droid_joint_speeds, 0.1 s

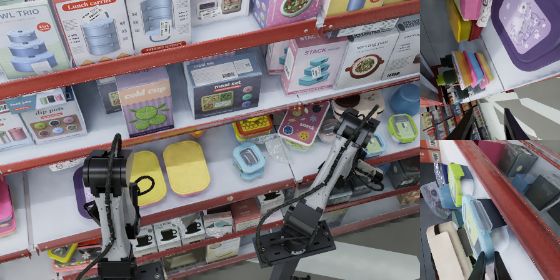R joints -47 157 52 72 9 96, 292 -589 57, 44 -72 -53, -28 45 -85, 12. L joints -15 119 9 57 -47 48, 259 291 168, 59 61 -54, -38 -37 -84, 35. Camera -423 113 1562, 50 -13 -85, -25 -97 0

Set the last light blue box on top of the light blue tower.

[-0.01, 0.01, 0.00, -0.02, -0.02, 0.01, 1.00, 0.00, 0.00, 0.00, 0.00, 0.00, 0.00, 0.62]
